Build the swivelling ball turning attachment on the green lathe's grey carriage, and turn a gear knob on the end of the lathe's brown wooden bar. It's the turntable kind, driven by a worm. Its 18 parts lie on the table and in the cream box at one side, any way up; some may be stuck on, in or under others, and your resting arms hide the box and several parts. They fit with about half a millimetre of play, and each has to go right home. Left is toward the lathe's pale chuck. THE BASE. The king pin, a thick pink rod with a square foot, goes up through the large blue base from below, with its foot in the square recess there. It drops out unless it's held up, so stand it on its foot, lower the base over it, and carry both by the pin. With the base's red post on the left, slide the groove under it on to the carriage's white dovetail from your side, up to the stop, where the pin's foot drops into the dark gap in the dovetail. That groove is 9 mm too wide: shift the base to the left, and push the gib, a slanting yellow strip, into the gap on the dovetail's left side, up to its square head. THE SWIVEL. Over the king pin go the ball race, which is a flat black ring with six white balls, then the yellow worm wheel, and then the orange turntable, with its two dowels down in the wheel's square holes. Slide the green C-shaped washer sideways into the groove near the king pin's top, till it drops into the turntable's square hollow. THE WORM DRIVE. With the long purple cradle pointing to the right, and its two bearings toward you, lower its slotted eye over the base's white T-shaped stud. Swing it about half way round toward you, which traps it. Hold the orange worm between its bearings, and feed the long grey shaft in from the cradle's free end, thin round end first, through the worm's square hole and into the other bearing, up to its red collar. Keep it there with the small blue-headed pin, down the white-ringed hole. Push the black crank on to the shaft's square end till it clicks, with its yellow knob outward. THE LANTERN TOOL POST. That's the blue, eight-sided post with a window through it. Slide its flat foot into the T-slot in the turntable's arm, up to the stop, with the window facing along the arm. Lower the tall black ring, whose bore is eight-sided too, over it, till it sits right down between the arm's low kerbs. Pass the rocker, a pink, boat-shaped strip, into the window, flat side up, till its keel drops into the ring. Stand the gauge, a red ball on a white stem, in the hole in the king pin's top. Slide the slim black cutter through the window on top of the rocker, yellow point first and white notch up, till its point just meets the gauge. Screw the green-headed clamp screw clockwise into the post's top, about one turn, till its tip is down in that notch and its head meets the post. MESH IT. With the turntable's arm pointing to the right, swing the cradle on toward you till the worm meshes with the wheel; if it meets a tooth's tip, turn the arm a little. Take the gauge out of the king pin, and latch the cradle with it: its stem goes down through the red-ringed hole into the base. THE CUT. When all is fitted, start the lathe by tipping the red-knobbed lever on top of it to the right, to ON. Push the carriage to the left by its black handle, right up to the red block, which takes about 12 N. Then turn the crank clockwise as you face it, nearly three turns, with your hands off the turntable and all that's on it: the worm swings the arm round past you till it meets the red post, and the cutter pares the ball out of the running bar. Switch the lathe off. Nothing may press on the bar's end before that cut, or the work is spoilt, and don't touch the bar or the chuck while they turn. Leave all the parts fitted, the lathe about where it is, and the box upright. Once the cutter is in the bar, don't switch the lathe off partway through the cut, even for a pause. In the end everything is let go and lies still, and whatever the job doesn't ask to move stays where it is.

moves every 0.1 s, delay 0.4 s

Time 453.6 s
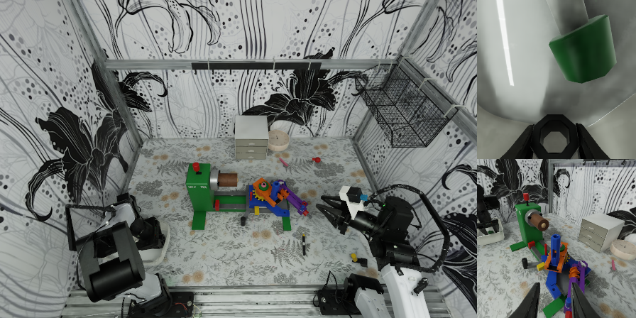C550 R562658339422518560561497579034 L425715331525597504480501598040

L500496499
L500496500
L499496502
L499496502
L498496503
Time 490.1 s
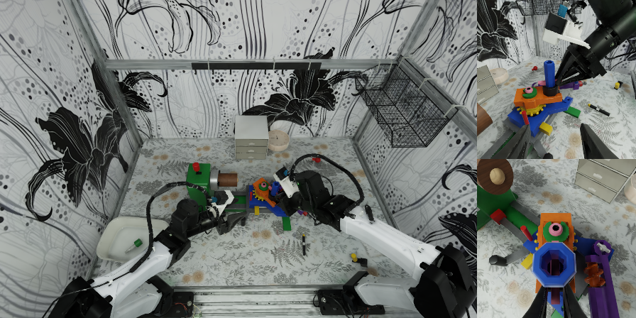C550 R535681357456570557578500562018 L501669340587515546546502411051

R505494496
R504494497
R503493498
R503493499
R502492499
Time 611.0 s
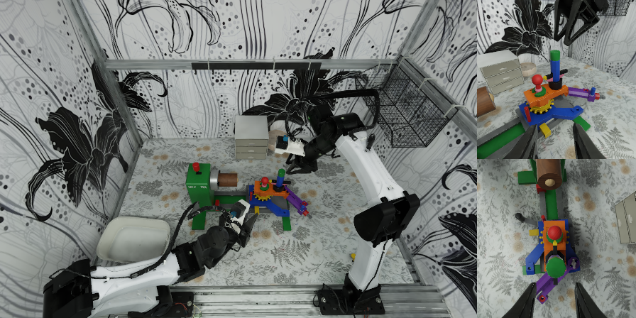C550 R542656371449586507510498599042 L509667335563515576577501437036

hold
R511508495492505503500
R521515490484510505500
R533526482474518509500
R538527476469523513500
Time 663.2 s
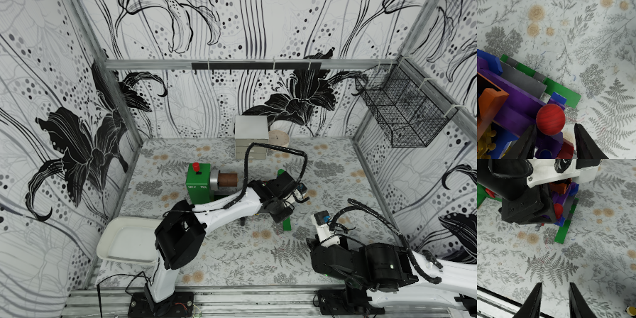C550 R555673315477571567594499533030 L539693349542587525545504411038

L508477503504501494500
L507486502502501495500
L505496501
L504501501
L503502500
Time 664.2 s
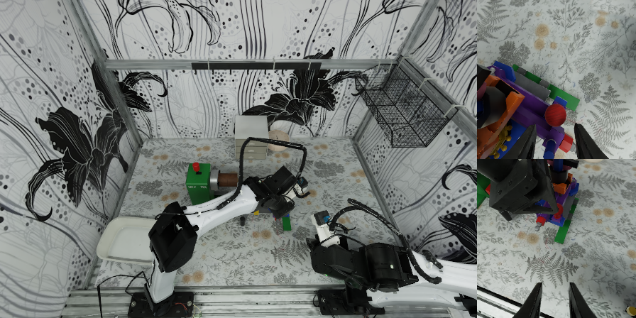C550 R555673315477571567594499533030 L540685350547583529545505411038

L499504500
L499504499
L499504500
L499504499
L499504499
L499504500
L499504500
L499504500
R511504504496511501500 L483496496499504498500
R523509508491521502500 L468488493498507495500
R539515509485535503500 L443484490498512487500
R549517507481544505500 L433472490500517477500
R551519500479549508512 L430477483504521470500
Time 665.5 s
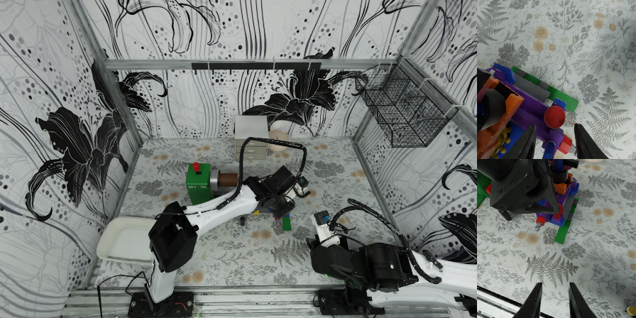C550 R555673315477571567595499532030 L540685350548583528545504411038

R550519495479552510512 L436485477508524465500
R547521491479553511507 L448497467513526464500
R544522488479554511500 L456502464516526463500
R540525487481553513500 L469499467520524465500
R536527487482552515500 L477496472521521467500
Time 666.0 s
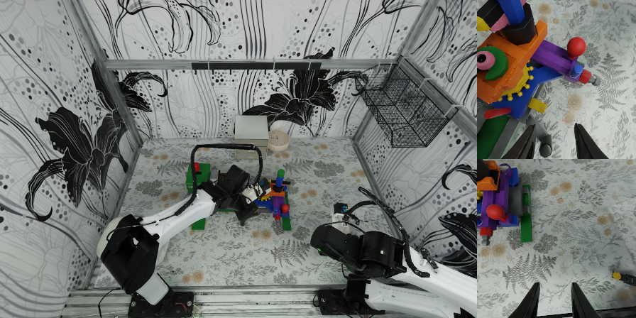C550 R568678319503580560599504490035 L514687347559578519539493408038

R535531487484552517500 L493487482519517475500
R533535487485551519500 L503481490516513483500
R531537489490549522500 L509477497512510489500
R530537491494547523500 L507483497508507493500
R526534492499541522500 L505488496504505495500
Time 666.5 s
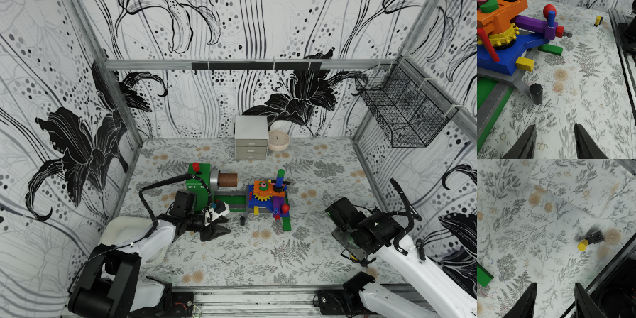C550 R589687318527593524558504419041 L488697335587548512519491402038

R523530493503535520500 L504490496503504496500
R516523495506526516500 L503492497502503497500
R513519496506521514500 L502495498
R504511499505511510500 L501497499
R499506501503504507500
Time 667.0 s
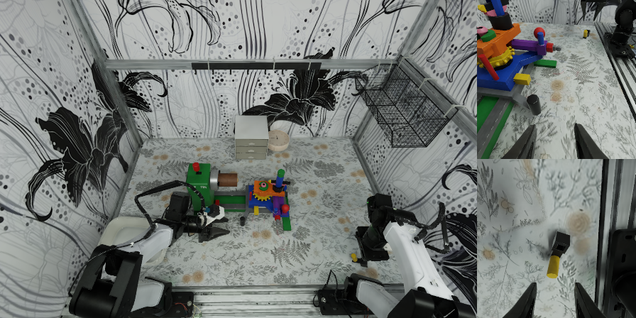C550 R605701313510599496488497401041 L489694334592537510511500401038

R495503501502499504500
R494502500501499503500
R494502498500499503500
R494502497500499503500
R495502497500499503500
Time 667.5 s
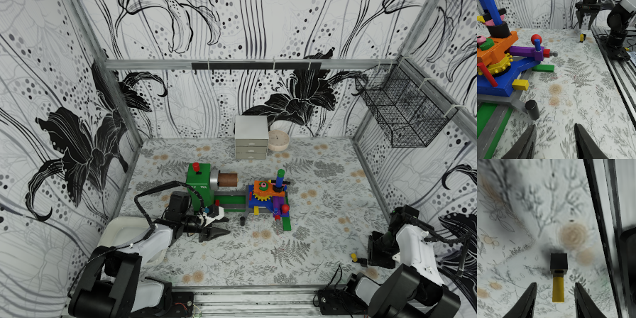C550 R611706312498600500464500407041 L489692333593535508508501400038

R496501498
R498500498
R499499498
R499500498
hold
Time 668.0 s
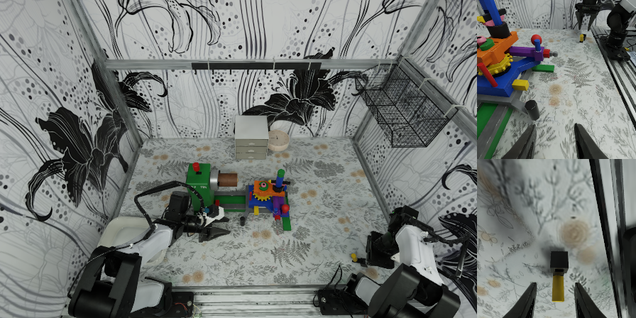C550 R610707312496600502465500406041 L489692333593535508508502400038

hold
hold
hold
R500508499
R500514499500502500500
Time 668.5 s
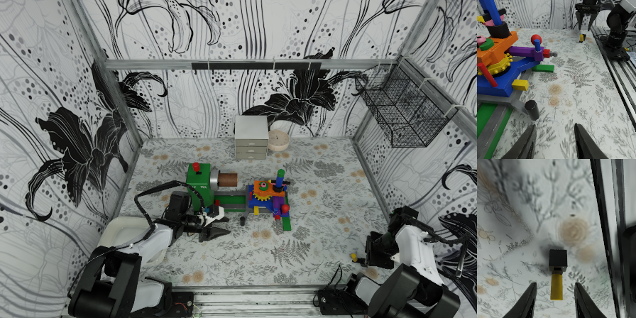C550 R609707312495600502466500406041 L489692333593535508508501400038

R500518500
R503516504
R505511506502502498500
R505510507502501498500
R505509507
R504510506
R503510505
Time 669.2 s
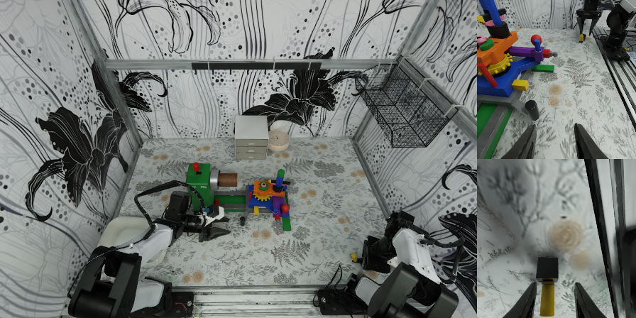C550 R608711310494600500466498406041 L489692333593535508508501400038

R503510505
R503508505
R503505506
R503502505
R503501505
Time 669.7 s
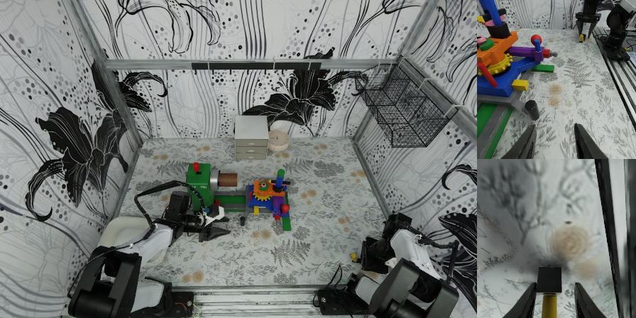C550 R608715311494600501465498406041 L489692333593535508508501400038

R503501504
R502501504
R502501503
R502500502
hold
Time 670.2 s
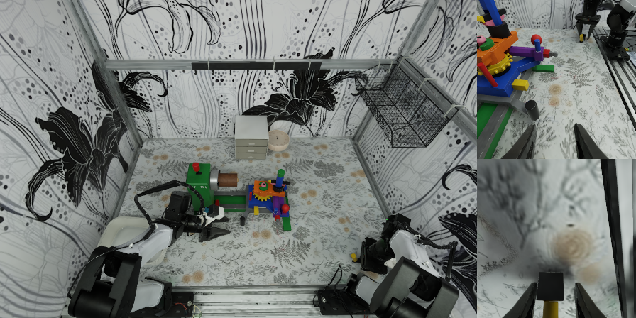C550 R608717311495600501465499406041 L489692333593535508508501400038

hold
hold
R500500500500500500468
R500500500500500500468
R500500500500500500483
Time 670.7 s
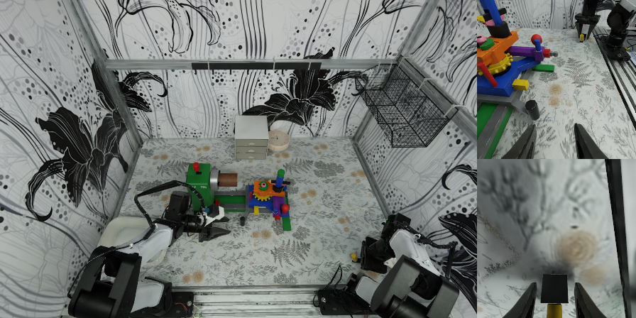C550 R609717312495600502464500407041 L489692333593535508509501400038

R500500500500500500488
R500500500500500500488
R500500500500500500488
R500495500
R500490500
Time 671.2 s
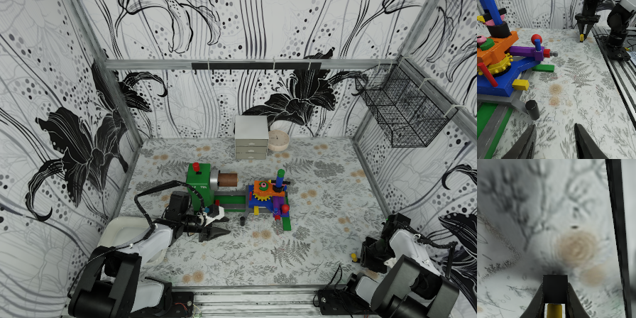C550 R609717312495600502464500407022 L489692333593535508509501400038

R500475500
R501461501
R500466501
R497480496
R494494492497500503490
R494498493497500502490
R497497496
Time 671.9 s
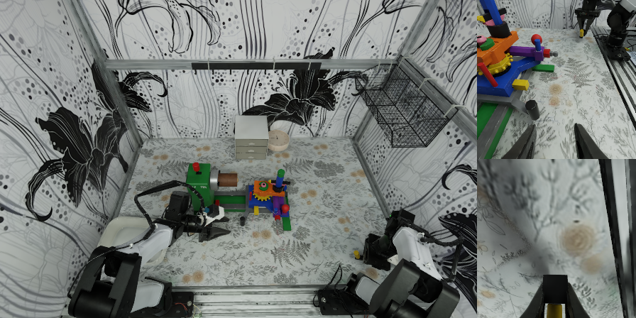C550 R610710313496600504464502407022 L489692333593535508509501400038

R498497498
R499497499
R500497500
R501498501
R502498502
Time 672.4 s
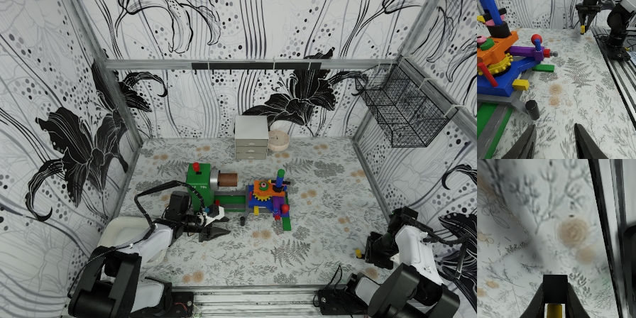C550 R609708312495600501464500407022 L489692333593535508509501400038

R501499501
hold
hold
hold
R493501507500489496490
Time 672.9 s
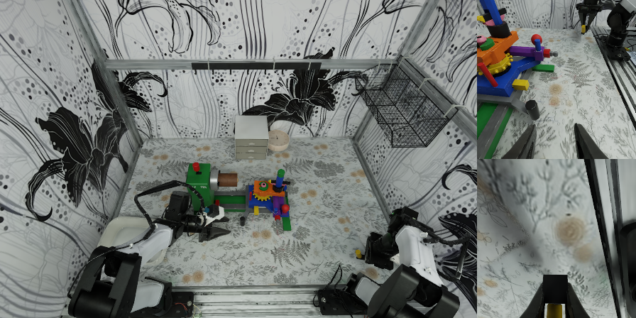C550 R609707312495600501464499407022 L489692333593535508509501400038

R486501514500478493490
R474502522502464488490
R468503525504457484490
R461504524507452482490
R458504521509452482490
R454503516512453483490
R450501514515453485490
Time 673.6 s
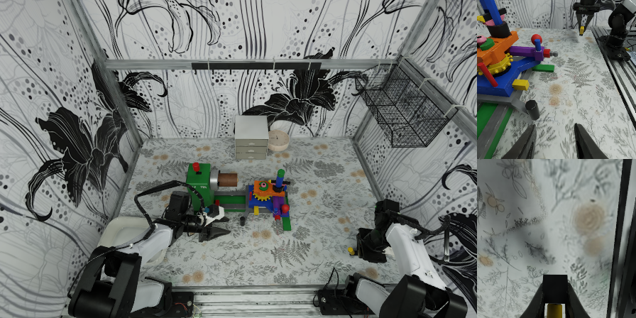C550 R604706316500600501486501401022 L489692333593535508509501400038

R445499509518453487490
R442497506521454488490
R437493501525455490490
R433490498528457492490
R434486503532466492490
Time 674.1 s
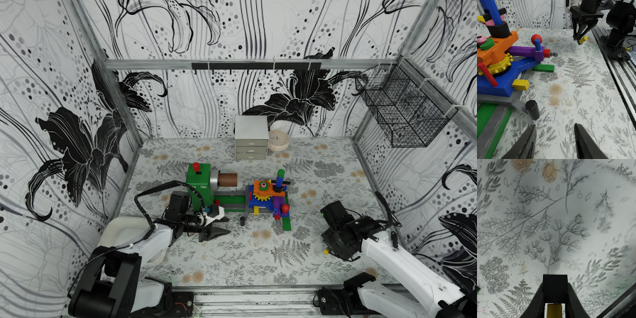C550 R582706321512597519559508420022 L489692333593535508509501400038

R436483509536475492490
R446482522537489493490
R452479532537498496490
R463478534532504501490
R472480530527504502490
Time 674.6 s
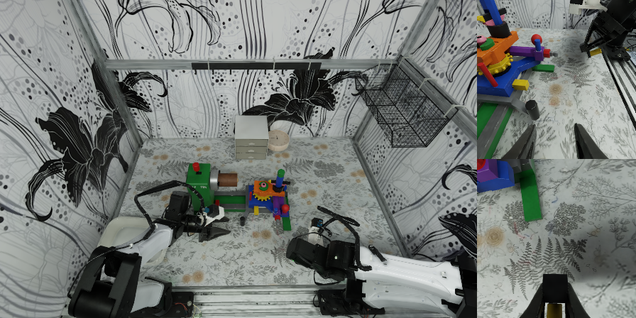C550 R553704317497585553598512487022 L489692333593535508509501400038

R480484523521503503490
R484488520517502502490
R489491519513502501490
R493493520509501500490
R496494516507501500490
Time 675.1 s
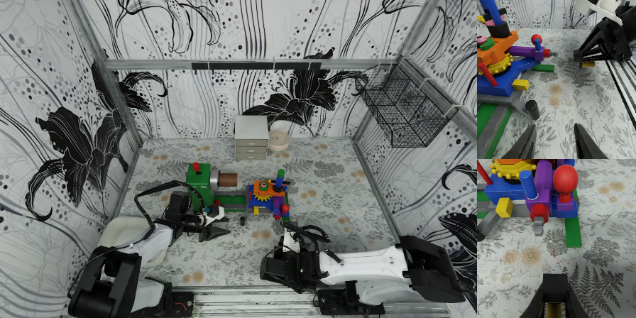C550 R538701324500563578600504497022 L489692333593535508509501400038

R498495512505501500490
R499497508504501500490
R500498506504501499490
R501498506504501499490
R502498506504501499490
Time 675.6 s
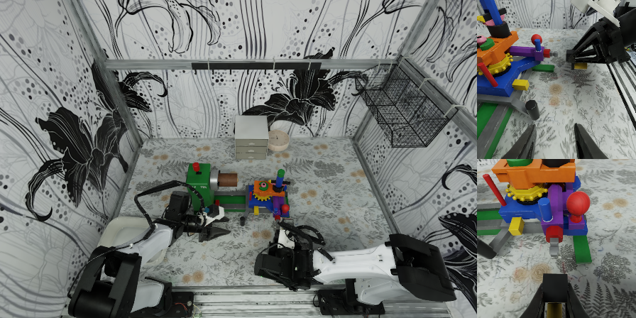C550 R534700329499555583600506497022 L489692333593535508509501400038

R502499505503501499490
R503501504
R503502502
R503503500
R503503499
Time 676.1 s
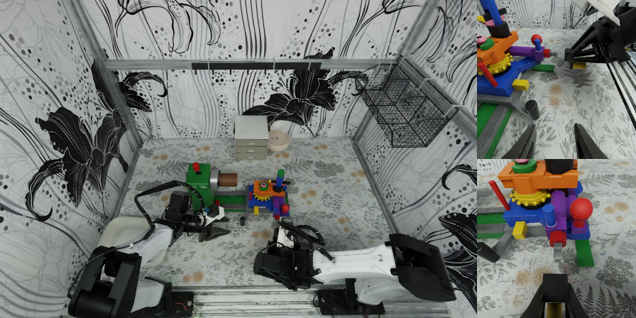C550 R534699330499553585600506498022 L489692333593535508509501400038

R502503499
hold
hold
hold
hold
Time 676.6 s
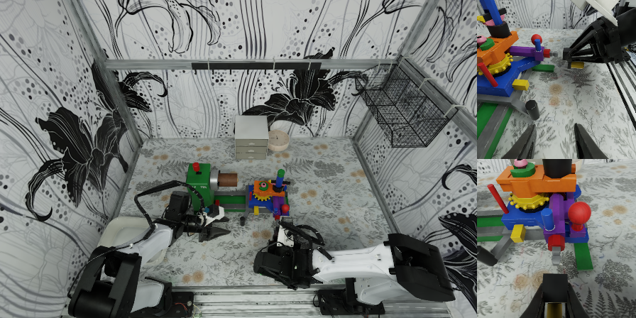C550 R534699331500552586600505497022 L489692333593535508509501400038

R500500503
R500501506
R500501508
R499501509501499500490
R497501506
R496500503
R496499501
R497499500
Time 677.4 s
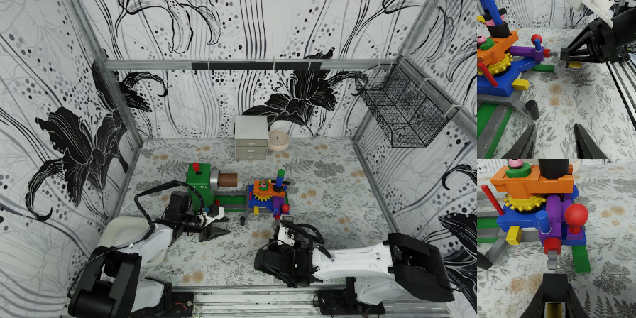C550 R535699333501551586600504496022 L489692333593535508509501400038

R497500500
R498500500
R498500500
hold
hold
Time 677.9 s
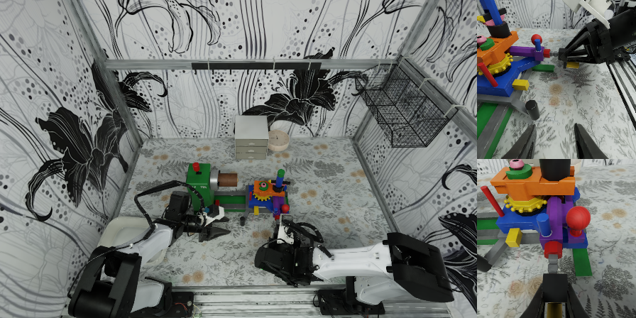C550 R535699334500551586600504497022 L489692333593535508509501400038

hold
R498500500
R498501500
R498500500
R498500500
R498500500
R498500500
R498500500
R498499500
R498499500
R498498500
R498498500
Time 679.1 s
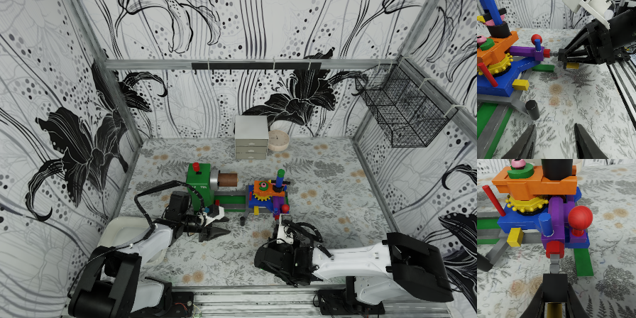C550 R535700334500551586600504498022 L489692333593535508509501400038

R498498500
hold
hold
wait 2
R502500500
R503501500
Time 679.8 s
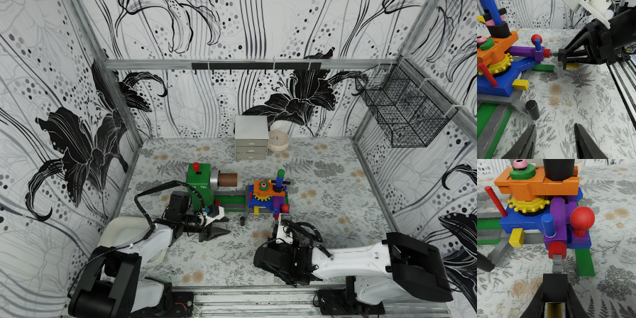C550 R534699334500551586600505498022 L489692333593535508509501400038

R503501500
R503501500
R503501500
R503501500
R503501500
R502501500
R502501500
R502500500
hold
hold
R499498500
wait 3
R499499501
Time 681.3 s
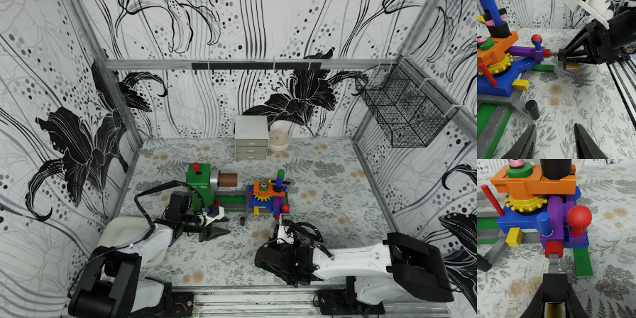C550 R535700334500551586600504498022 L489692333593535508509501400038

R499499503
R499499504
R499499505
R499499505
R499499505
R499500503
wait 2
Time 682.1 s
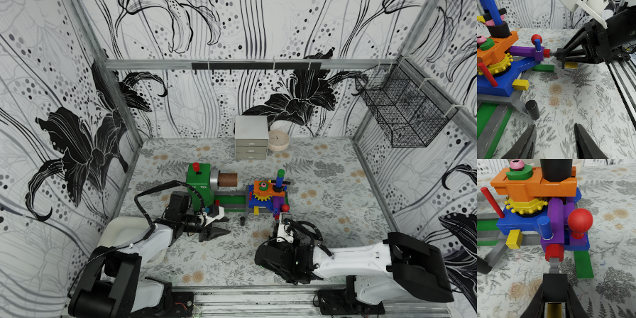C550 R535699335500551586600504498022 L489692333593535508509501400038

hold
hold
hold
R500501503
R500501505
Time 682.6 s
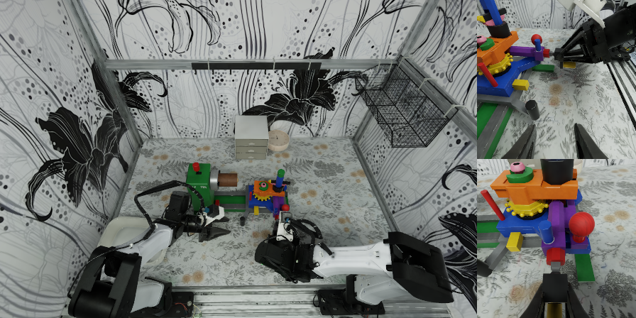C550 R534699336500551586600505498022 L489692333593535508509501400038

R500501507
R500501507
R500500508
R500500510
R500500510
R500500509
R499501506
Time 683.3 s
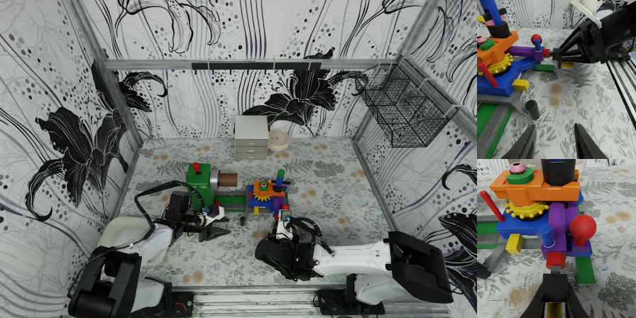C550 R534699337499551586600504498022 L489692333593535508509501400038

R499500505
R499500505
R499500505
R499500505
R499500505
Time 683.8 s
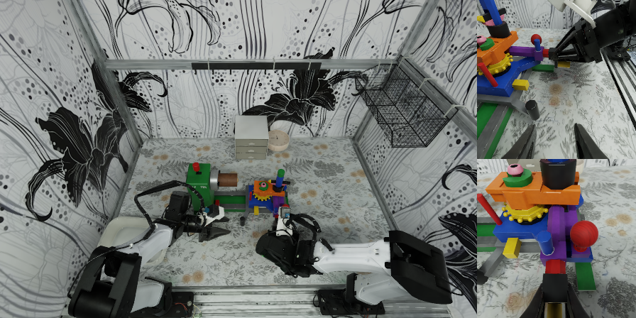C550 R535699339500552586600503499022 L489692333593535508509501400038

R499500505
R500500500500500500490
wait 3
R500500500500500500514
R500500500500500500511
R500500500500500500508
hold
hold
